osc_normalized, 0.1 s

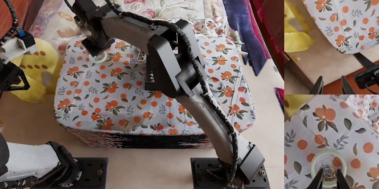R 441 202 41, 35 33 -88, 70 -71 1, 24. L 210 351 163, 13 -9 -99, -50 -86 1, 32. Camera -34 23 565, 47 0 -88, 0 -100 0

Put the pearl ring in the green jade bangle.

[0.000, 0.000, 0.002, 0.000, 0.000, 0.000, 0.61, 0.000, 0.000, 0.000, 0.000, 0.000, 0.000, 0.33]
